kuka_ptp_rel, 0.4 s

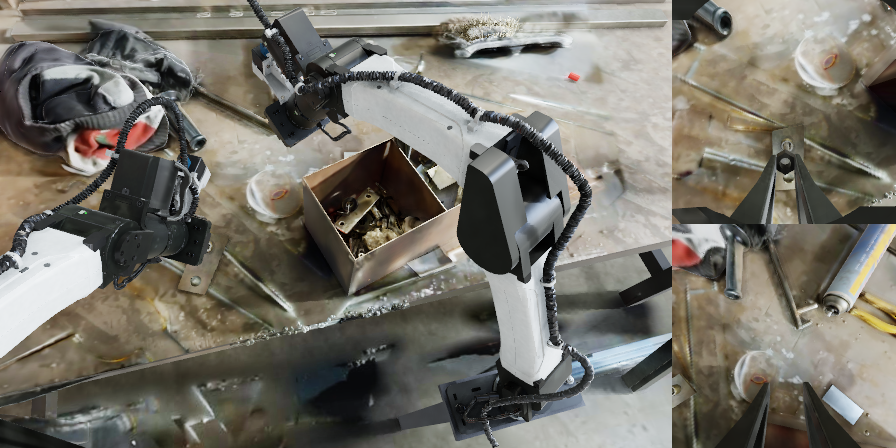R joints 27 124 110 -46 0 0, 483 -61 124, 45 23 -86, 46 -89 1, 34. L joints -30 94 60 -28 0 0, 340 118 78, 42 -23 -88, -49 -87 0, 19. Camera 3 -6 700, 43 -14 -89, -23 -97 4

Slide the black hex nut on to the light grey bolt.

R: PTP_REL {A1 0.05, A2 -0.05, A3 0.26, A4 -0.06, A5 -0.04, A6 0.05}
R: GRIP(34.1)
L: PTP_REL {A1 0.03, A2 0.03, A3 0.07, A4 0.01, A5 -0.29, A6 -0.37}
L: GRIP(14.6)
